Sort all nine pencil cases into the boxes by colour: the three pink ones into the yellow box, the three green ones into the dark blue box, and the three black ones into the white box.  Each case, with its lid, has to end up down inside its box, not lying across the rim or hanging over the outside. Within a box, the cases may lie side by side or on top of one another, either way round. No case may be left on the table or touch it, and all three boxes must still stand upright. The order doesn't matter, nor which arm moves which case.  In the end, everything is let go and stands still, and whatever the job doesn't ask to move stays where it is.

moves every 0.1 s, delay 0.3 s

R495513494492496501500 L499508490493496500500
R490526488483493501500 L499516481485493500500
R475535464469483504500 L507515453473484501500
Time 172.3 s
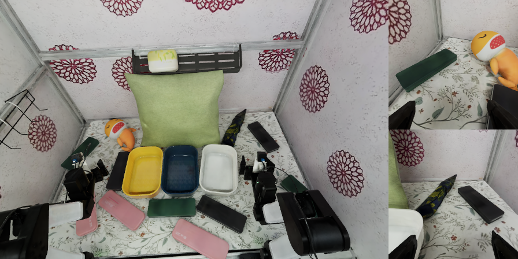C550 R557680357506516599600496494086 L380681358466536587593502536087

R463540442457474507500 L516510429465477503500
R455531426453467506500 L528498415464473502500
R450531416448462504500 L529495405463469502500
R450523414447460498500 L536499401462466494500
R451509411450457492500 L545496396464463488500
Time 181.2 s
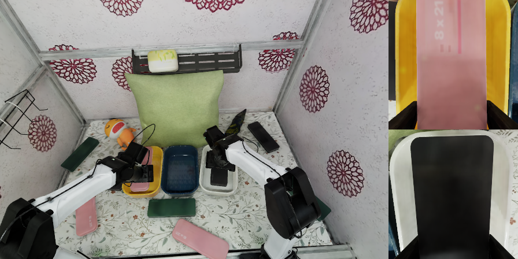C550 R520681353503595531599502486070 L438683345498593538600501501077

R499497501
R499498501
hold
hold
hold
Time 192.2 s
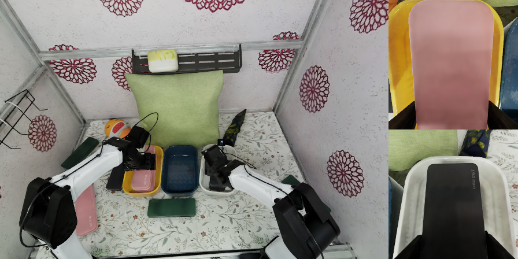C550 R520684353505578563600501491070 L440682355502597526600498500077

R500495500 L495501503
R499495500 L497501502
R499497500
hold
hold
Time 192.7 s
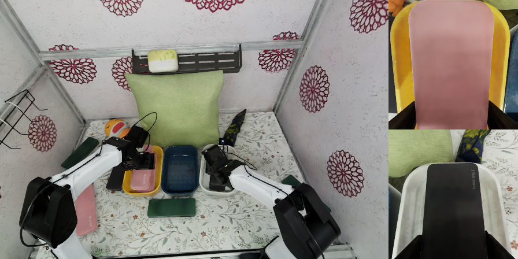C550 R521683354507576565599500488070 L438682356500596527600500501077

hold
R497503502501500501490 L500500502
R495506504503500502490 L500500504
R494518506503500502490 L501502507501499500490
R494531506503500502490 L503503510503500499490
R497539503501500500490 L505511511504500498490
R499541500499500499490 L505521511505500498490
R500530499499500499490 L503529506
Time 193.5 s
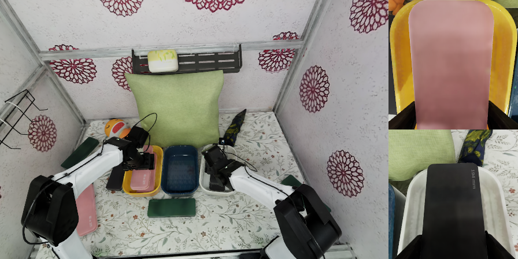C550 R520684355506574567599503488070 L437684356499597526600501502077

R500520500499500499490 L501530503501500500490
R499513500499500499517 L501519502501500500490
R500511499498500499517 L502510503501500499490
R501512497498500498515 L502503502
R502513496497500498500 L501503500
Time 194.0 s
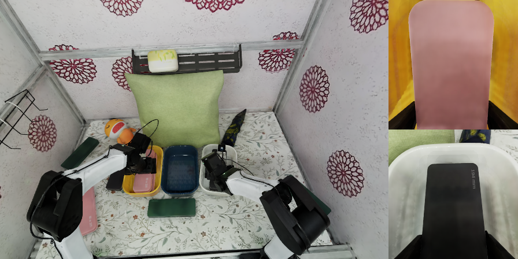C550 R520694354506574566599502488070 L437694357499596526600501502077

R503510493495500497500 L501502500500500500514
R505508491494499496500 L501502500500500500511
R507492488492500495500 L501502499500500500510
R507474487492500495500 L500503498
R511460490494504496500 L499499494497501501500
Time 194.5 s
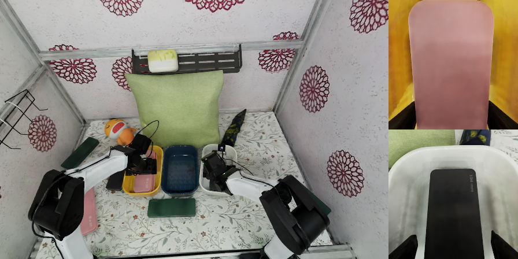C550 R520694354506574567599502488085 L437695357499596527600501502081

R515457490496508497500 L498494492496501501500
R534478481492521496500 L496476490495500501500
R551496472487532495500 L495458489495500501500
R564506465485543498500 L485448489499498500500
R570507462485551501500 L474445486503496498500
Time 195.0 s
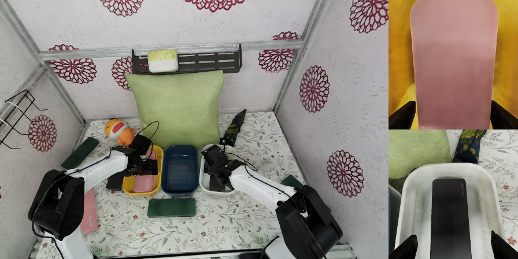C550 R522680353510576565599500484085 L437696356498597525600501503086

R570506461487555505500 L452458472504492497500
R567506462488557507500 L438472463504490497500
R564508463489557509500 L429488451500490498500
R560510463489557511500 L430492451500491498500
R557510463491556513500 L433493453500492498500
